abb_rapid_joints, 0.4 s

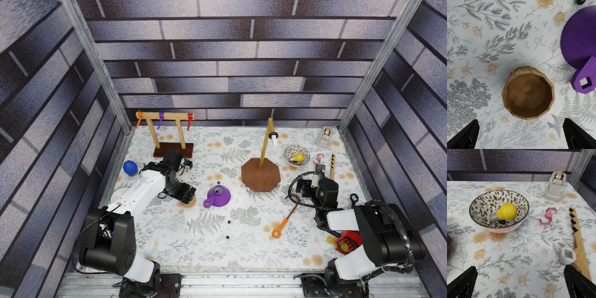R joints 3 89 19 47 9 1, 380 -309 76, 91 -10 -40, -9 -99 4, 94. L joints -12 86 60 -49 4 13, 302 227 90, 23 -11 -97, -44 -90 0, 89. Camera -120 59 893, 63 0 -78, 0 -100 0
T_ROB_R: MoveAbsJ [3.5,89.3,19.3,46.6,9.2,1.3], vmax, fine, tool0;
T_ROB_R: g_MoveTo 94.0;
T_ROB_L: MoveAbsJ [-12.4,86.4,60.5,-49.4,4.0,13.4], vmax, fine, tool0;
T_ROB_L: g_MoveTo 88.8;

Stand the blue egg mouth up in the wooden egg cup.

T_ROB_L: MoveAbsJ [6.4,84.5,67.2,-49.5,1.6,6.5], vmax, fine, tool0;
T_ROB_L: g_MoveTo 89.7;
